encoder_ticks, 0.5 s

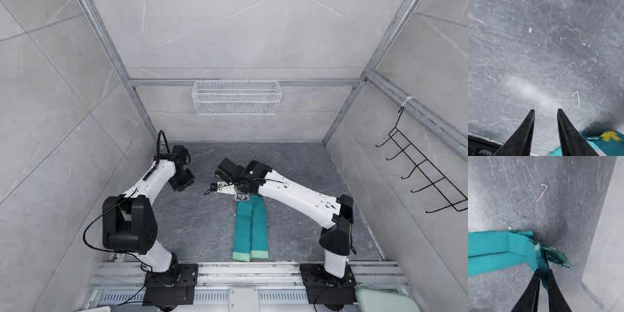R joints 59 114 112 -72 20 -36, 280 38 196, 42 5 -91, 91 0 42, 11. L joints -4 97 75 -60 -1 -41, 337 290 111, 14 1 -99, 61 -79 8, 33. Camera -47 64 799, 64 0 -77, 0 -100 0
2715,3341,3325,1231,2270,1637,11,1999,3153,2906,1362,2032,1583,33

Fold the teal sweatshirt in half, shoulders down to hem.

2873,3148,3034,1483,2440,1681,0,1999,3153,2906,1362,2032,1583,34
